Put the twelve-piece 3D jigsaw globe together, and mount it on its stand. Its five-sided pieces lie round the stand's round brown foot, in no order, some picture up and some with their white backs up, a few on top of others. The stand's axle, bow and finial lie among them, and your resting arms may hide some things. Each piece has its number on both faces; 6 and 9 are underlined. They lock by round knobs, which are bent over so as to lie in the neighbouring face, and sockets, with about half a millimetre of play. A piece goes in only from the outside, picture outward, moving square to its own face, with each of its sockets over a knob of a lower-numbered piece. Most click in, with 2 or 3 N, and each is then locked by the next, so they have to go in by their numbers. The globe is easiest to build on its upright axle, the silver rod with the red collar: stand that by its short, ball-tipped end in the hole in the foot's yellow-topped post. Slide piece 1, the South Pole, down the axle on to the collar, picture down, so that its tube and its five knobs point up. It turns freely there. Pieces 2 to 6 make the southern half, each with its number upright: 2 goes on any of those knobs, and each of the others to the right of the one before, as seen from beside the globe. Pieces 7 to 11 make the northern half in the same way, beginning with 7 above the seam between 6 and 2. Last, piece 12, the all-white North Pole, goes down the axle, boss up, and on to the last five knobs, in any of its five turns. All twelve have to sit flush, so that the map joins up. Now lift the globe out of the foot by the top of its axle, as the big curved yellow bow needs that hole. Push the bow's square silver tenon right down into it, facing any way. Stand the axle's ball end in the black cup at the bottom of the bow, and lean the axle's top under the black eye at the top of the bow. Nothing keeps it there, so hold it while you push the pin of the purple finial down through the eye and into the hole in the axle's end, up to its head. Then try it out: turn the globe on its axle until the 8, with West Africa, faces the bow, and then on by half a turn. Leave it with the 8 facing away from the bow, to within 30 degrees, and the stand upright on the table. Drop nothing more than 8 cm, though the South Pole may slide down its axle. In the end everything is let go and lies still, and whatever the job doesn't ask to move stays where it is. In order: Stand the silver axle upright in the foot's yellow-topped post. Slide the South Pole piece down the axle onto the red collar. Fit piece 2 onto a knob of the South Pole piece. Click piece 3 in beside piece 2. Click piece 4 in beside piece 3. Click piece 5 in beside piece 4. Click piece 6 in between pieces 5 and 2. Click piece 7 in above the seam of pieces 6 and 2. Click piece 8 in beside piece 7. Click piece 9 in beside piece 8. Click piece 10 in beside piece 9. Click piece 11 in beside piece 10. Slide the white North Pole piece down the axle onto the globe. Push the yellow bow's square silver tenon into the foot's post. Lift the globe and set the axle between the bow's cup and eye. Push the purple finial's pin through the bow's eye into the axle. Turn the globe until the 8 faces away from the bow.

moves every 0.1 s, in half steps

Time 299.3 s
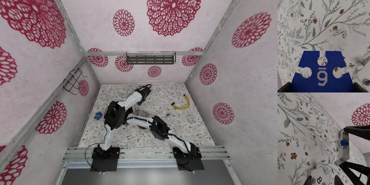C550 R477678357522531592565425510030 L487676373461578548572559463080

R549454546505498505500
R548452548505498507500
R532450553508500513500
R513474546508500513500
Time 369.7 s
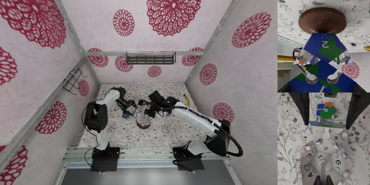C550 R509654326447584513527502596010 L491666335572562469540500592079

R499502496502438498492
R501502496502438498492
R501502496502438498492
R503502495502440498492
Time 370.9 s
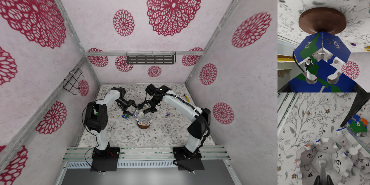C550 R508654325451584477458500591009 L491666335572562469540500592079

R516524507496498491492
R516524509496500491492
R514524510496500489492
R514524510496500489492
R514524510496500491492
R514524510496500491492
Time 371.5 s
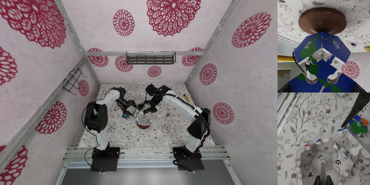C550 R508654325451584477457500590010 L491666335572562469540500592079

R514524510496500491492
R514524510496502489492
R511522506496502491492
R511522504498500490492
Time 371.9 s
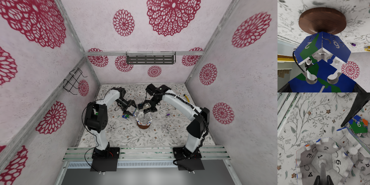C550 R508654325451584476457501590010 L491666335572562469540500592079

R513522504498500490492
R513522504498502490492
R511522504498502490492
R511522504498502490492
R511522504498502490492 L511506494500500498490
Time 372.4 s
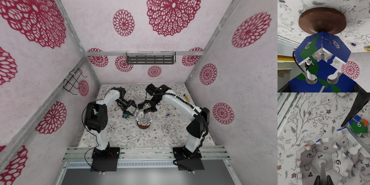C550 R508654325451584475457501590010 L491666335572562469540500592079

R511522504498502490492 L519510490499502496490
R511522504498502490492 L524512487
R511522504498502490492 L524508485
R511522504498502490492 L522506488502500498490
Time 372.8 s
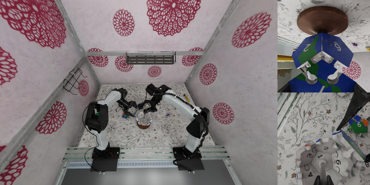C550 R508654325451584475457501590010 L493669333573560468541500591079

R511522504498502490492 L519504490
R511522504498502490492 L519502490
R511522504498502490492 L517498493
R511522504498502490492 L515496493
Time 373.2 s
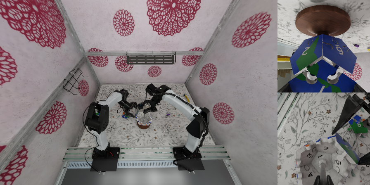C550 R508654325451584475457501590010 L496670332573560468541499591079

R511522504498502490492 L513496493
R511522504498502490492 L509494494
R511522504498502490492 L507492495
R511522504498502490492 L505492495
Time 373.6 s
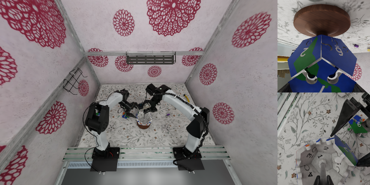C550 R508654325451584475457501590010 L497671332573560468540499591079

R511522504498502490492 L503492495
R511522504498502490492 L503490495
R511522504498502490492 L503490493
R511522504498502490492 L503492495
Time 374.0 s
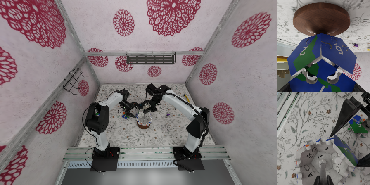C550 R508654325451584475457501590010 L497670332573560469540499592079

R511522504498502490492 L501496496
R511522504498502490492
R511522504498502490492
R511522504498502490492
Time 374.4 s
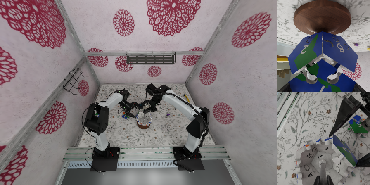C550 R508654325451584475457501590010 L497670331573560469540499592079

R511522504498502490492
R511522504498502490492 L500502502498498500490
R511522504498502490492 L500504502
R511522504498502490492 L500504502
R511522504498502490492 L500504500
R511522504498502490492 L502504500
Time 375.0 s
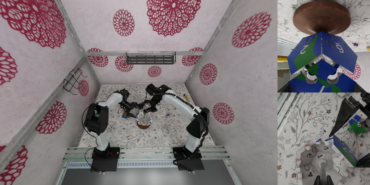C550 R508654325451584475457501590010 L497670332574560469539499592079

R511522504498502490492 L502504500
R511522504498502490492 L502504500
R511522504498502490492 L502504500
R511522504498502490492 L504504497
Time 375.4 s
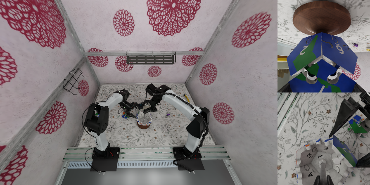C550 R508654325451584475457501590010 L497670332574560469539499592079

R511522504498502490492 L504504497
R511522504498502490492 L504502499
R511522504498502490492
R511522504498502490492 L502502500
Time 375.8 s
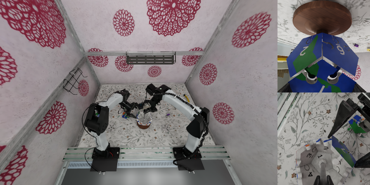C550 R508654325451584475457501590010 L498671331574560469539499592079

R511522504498502490492
R511522504498502490492
R511522504498502490492
R511522504498502490492
R511522504498502490492
R511522504498502490492
R511522504498502490492
R511522504498502490492
R511522504498502490492
R511522504498502490492 L502500500
R511522504498502490492 L504500497
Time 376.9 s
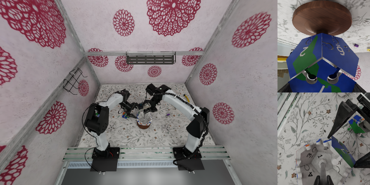C550 R508654325451584475457501590010 L498671331574560469539499592079

R511522504498502490492 L506500497
R511522504498502490492 L506500497
R511522504498502490492 L506502497
R511522504498502490492 L505502495
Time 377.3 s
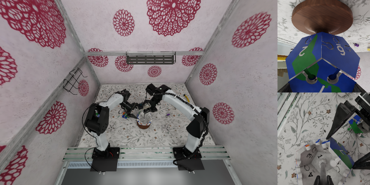C550 R508654325451584475457501590010 L499671331574560469539500592079

R511522504498502490492 L507504495
R511522504498502490492 L509504492500504500490
R511522504498502490492 L509504492
R511522504498502490492 L509506492
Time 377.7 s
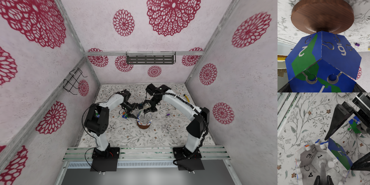C550 R508654325451584475457501590010 L500671330574560469539499592079

R511522504498502490492 L507504493
R511522504498502490492 L507506493
R511522504498502490492 L507504493
R511522504498502490492 L505504493
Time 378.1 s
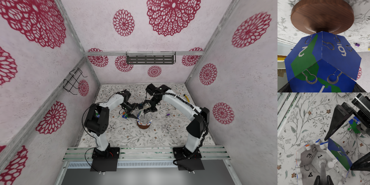C550 R508654325451584475457501590010 L500671330574560469539499592079

R511522504498502490492 L505504493
R511522504498502490492 L505504493
R511522504498502490492 L502502498
R511522504498502490492 L496502503500500502490
R511522504498502490492 L493502507
R511522504498502490492 L493502505
R511522504498502490492 L493502505
R511522504498502490492 L493502505
R511522504498502490492 L493502505
R511522504498502490492 L493502505
R511522504498502490492 L493502505
R511522504498502490492 L493502505
R511522504498502490492 L495502505
R511522504498502490492 L497502505
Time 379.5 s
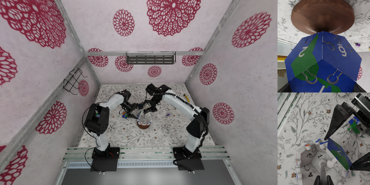C550 R508654325451584475456501590010 L500671330574560469540499592079

R511522504498502490492 L497502505
R511522504498502490492 L499502504
R511522504498502490492 L499502504
R511522504498502490492 L498502502
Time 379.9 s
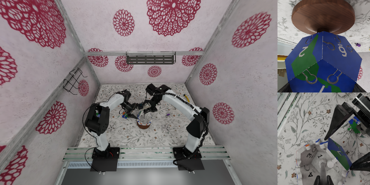C550 R508654325451584475457501590010 L500671330573560468540500592079

R511522504498502490492
R511522504498502490492
R511522504498502490492
R511522504498502490492
R507516503499502494492
R504510501499502496492
R502502502500500498492
R500496500500500502492
R500498500500500502522 L500500502502498500516
R500498500500502502522 L500500502502498500516
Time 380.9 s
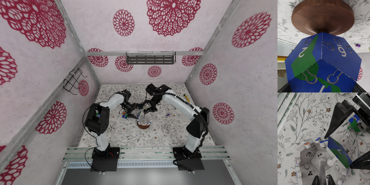C550 R509655326453585477457501590022 L500671330573560468540499592086

R498496498500500502517 L500500502502498500515
R490492492497498507500
R485490486496498509500
R483488487496498509500 L497500496
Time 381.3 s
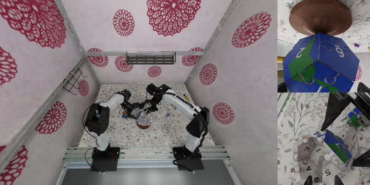C550 R511656328455586478458501591030 L500672331574560469540499592093

R488480488496498511500 L491494498
R492474491496498509500 L484488503
R501462496498498509500 L477482506
R506452499498498509500 L471478508
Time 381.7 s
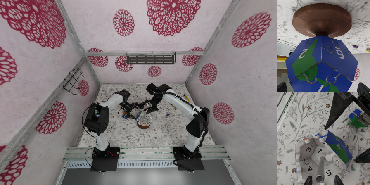C550 R511655327454586477458502591030 L498672331574560470538500593093

R513446504498500509500 L464470513
R521446502497500507500 L458464516
R524454487493506503500 L469472508
R528458474488514502500 L483486497498506500500
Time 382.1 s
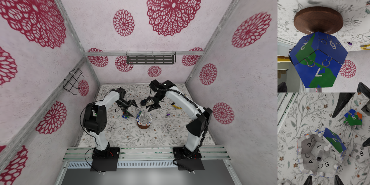C550 R514648329453585479459500591030 L492667335575560473536497593093

R535458457484526503500 L496498491496508501500
R545446445482536503500 L500500492496506501500
R539444450487538505500 L503500495498506500500
R526446467489534506500 L504502497
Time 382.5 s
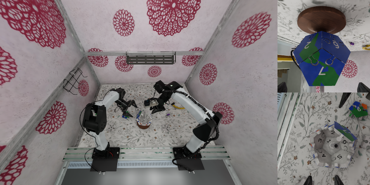C550 R521644323452585480473508596030 L491666334574560471537498593093

R511466482489526506500
R504480491489522504500 L502504500
R501486494491520506500
R499484496493518505500
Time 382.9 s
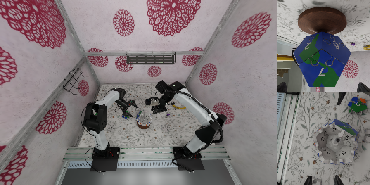C550 R523644322452585480483513598030 L491667334574560470538499592093

R492494520491526506495
R484500544489534508495
R476514566487540508500
R468530577485540507500
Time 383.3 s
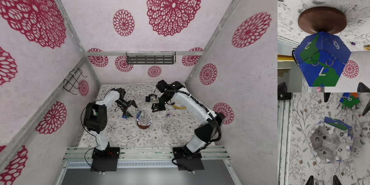C550 R523647328450585482498519598026 L491667334574560470539499592093

R465530574487536507500
R465526576489536508500
R466518580494536511500
R470512577496534511500
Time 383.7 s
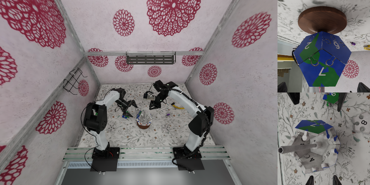C550 R520655338450585484515527595026 L491667334574560470539499592093

R470520579494534511500
R470526581492536512500
R472522577492534512500
R474526578492534512500
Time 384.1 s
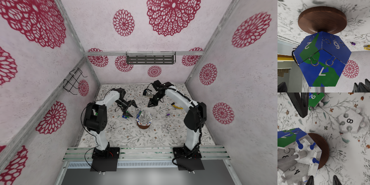C550 R518663348448585487531532590026 L491667334574560470539499592093

R474526580492536512500
R475522574494532513500
R478528575494534513500
R480530579494536513500
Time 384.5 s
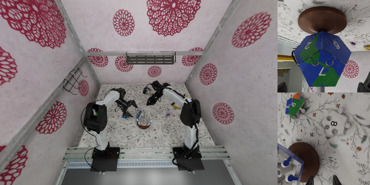C550 R518672357447584490545538581026 L491667334574560470539499592093

R480526575494532513500
R479528573494532513500
R478524565496528513500
R478518557498524513500
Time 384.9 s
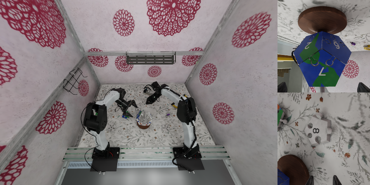C550 R517681365446584493556542571026 L491667334574560470539499592093

R470512546502516512500
R466504535505512513500
R464500527507506513500
R465498521506504511500
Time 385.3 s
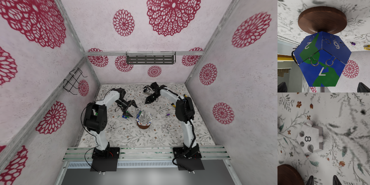C550 R516685368444583496560543567026 L491667334574560470539499592093

R468502516504502509500
R467504510504502509500
R465504509504500509500
R465502509506500509500
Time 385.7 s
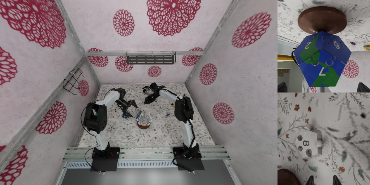C550 R514686369444583497560544567026 L491667334574560470539499592093

R469504508504500509500
R475502507503500507500
R479500506501500508500
R480496504501500508500
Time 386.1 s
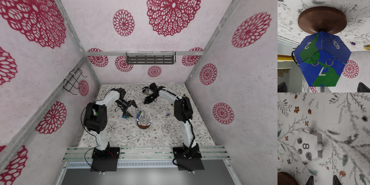C550 R513687370443582498560544567026 L491667334574560470539499592093

R480496504503500507500
R480494504503498507500
R482494501503498506500
R486494501
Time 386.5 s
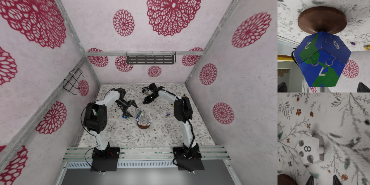C550 R511687370442581498559544567026 L491667334574560470539499592093

R492496501
R496498503
hold
hold
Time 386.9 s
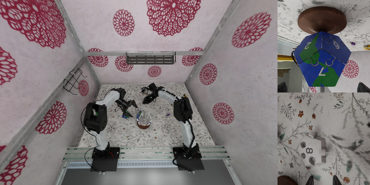C550 R510687370441581498559545568026 L491667334574560470539499592093

hold
hold
R502496502
R502496502
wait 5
R491508504500500502500
R482518503503500504500
R477526506
R474528505505500503500
R478528500
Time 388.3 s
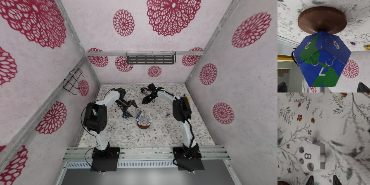C550 R508689371440580500558544568026 L491667334574560470539499592093

R481526497
R485528497
R487532496
R487536494
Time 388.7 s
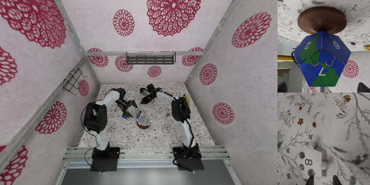C550 R505690372439579501557544569026 L491667334574560470539499592093

R491532494
R495526495
R497520496
R499520496
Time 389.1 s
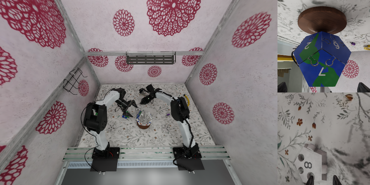C550 R504692372439579500557544569026 L491667334574560470539499592093

R501520496
R501518496
R501516496
R499512496
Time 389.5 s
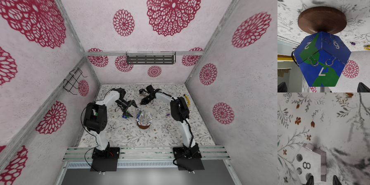C550 R504693371439579500558544569026 L491667334574560470539499592093

R500506498
hold
hold
R502500502
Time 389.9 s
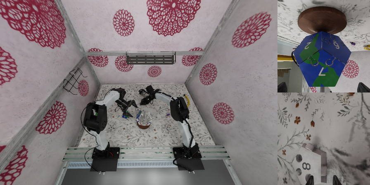C550 R504694371439579500558544569026 L491667334574560470539499592093

hold
hold
R500504500
R496510499
R496508499
